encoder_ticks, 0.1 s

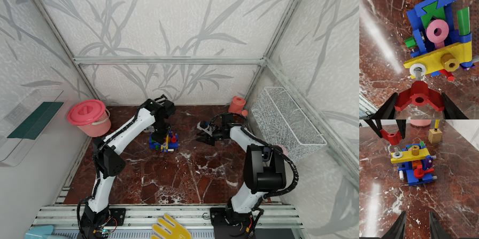R joints -1 101 67 -36 -57 -67, 364 -166 132, 19 84 -51, 97 -22 0, 32. L joints -39 128 131 -90 2 -108, 339 30 154, 2 -6 -100, 94 -34 4, 53. Camera -53 -57 797, 64 0 -77, 0 -100 0
2042,3198,2807,1637,1398,1286,32,1607,3507,3538,1022,2068,818,53

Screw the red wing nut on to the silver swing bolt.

2042,3198,2807,1637,1398,1286,32,1599,3533,3565,999,2049,811,42
